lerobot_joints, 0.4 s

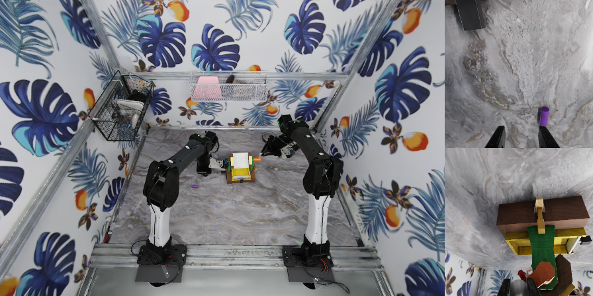R joints 8 126 118 -72 -31 106, 452 -158 142, 8 53 -84, -99 11 -2, 15. L joints -24 115 97 -69 0 66, 360 142 97, 3 -1 -100, -100 1 -3, 30. Camera -137 54 907, 63 0 -78, 1 -100 0
{"right_j1.pos": 8.0, "right_j2.pos": 126.2, "right_j3.pos": 118.5, "right_j4.pos": -71.8, "right_j5.pos": -30.5, "right_j6.pos": 106.1, "right_grip.pos": 16, "left_j1.pos": -24.3, "left_j2.pos": 115.5, "left_j3.pos": 97.4, "left_j4.pos": -69.1, "left_j5.pos": -0.2, "left_j6.pos": 66.2, "left_grip.pos": 32}

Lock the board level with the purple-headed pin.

{"right_j1.pos": 7.9, "right_j2.pos": 128.6, "right_j3.pos": 119.6, "right_j4.pos": -72.2, "right_j5.pos": -30.8, "right_j6.pos": 106.7, "right_grip.pos": 0, "left_j1.pos": -28.7, "left_j2.pos": 116.5, "left_j3.pos": 91.3, "left_j4.pos": -74.6, "left_j5.pos": -19.6, "left_j6.pos": 60.5, "left_grip.pos": 32}
